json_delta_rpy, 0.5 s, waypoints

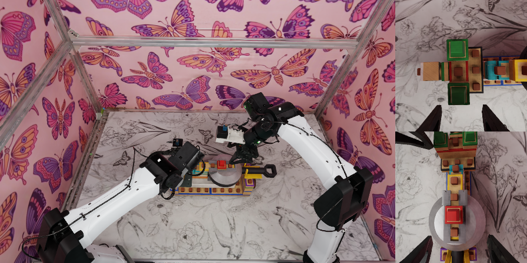R 328 -54 228, 1 52 -85, 100 -1 1, 67. L 269 132 183, 52 1 -86, -3 -100 -3, 50. Camera -116 71 879, 64 -1 -77, 0 -100 1

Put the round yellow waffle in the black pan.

{"right": {"position": {"x": 70.5, "y": -72.1, "z": -38.3}, "rotation": {"roll": -10.7, "pitch": 1.2, "yaw": -35.6}, "grip": 1.00}, "left": {"position": {"x": 5.2, "y": -38.8, "z": 50.2}, "rotation": {"roll": -0.8, "pitch": 7.3, "yaw": -28.6}, "grip": 0.57}}
